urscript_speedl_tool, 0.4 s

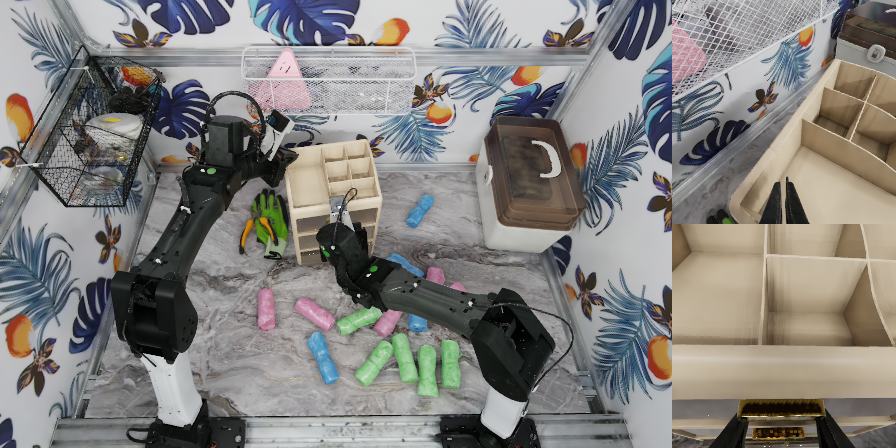R 12 748 501, -12 41 91, 99 -5 15, 47. L -93 648 618, 64 44 63, 69 3 -72, 5. Camera 944, 1 83 56, 100 -1 0

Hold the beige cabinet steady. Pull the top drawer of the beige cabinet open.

speedl(in_tool([-0.035, 0.005, -0.085, -0.02, 0.00, -0.01]), a=5) # right
rq_move(143) # right
speedl(in_tool([0.000, 0.002, 0.000, 0.00, 0.00, -0.01]), a=5) # left
rq_move(240) # left
